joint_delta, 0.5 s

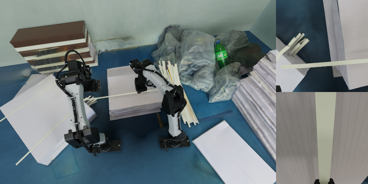R joints 31 112 111 -87 -9 116, 308 -13 198, -4 17 -99, -99 -10 2, 9. L joints 12 77 97 -84 6 11, 276 271 313, 45 -1 -89, 0 -100 1, 94. Camera -186 2 934, 55 -1 -83, -5 -100 -3

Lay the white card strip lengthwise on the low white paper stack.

R482482484502500487494
